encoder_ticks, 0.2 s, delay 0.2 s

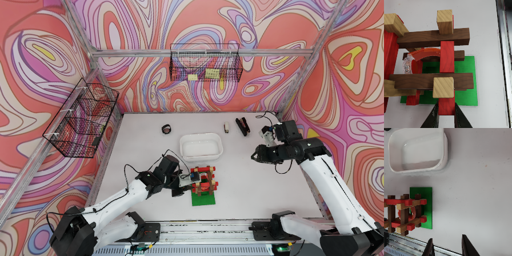R joints 11 66 73 -71 -16 16, 241 -214 248, 36 35 -86, 5 -93 -36, 28. L joints -39 62 35 -25 28 38, 165 67 127, 12 -70 -70, -99 -8 -9, 15. Camera -121 64 885, 64 0 -77, -1 -100 0
2172,2803,2881,1244,1861,2226,28,1600,2757,2450,1762,2366,2479,15

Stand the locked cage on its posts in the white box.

2168,2790,2883,1246,1875,2236,28,1600,2757,2450,1762,2366,2479,0
